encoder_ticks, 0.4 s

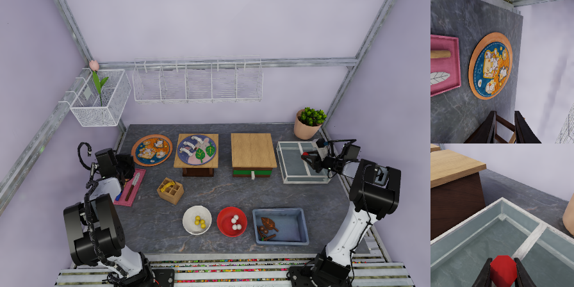R joints -26 120 69 2 -60 -44, 477 -370 82, 67 64 -37, 69 -73 -1, 24. L joints 21 92 51 6 18 -79, 433 415 141, 84 0 -55, 55 1 84, 22. Camera -113 52 887, 64 0 -77, -2 -100 -1
1756,3411,2838,2073,1360,1546,24,2290,3090,2628,2113,2253,1151,22

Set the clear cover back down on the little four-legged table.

1752,3374,2821,2126,1326,1613,10,2290,3090,2628,2113,2253,1151,22
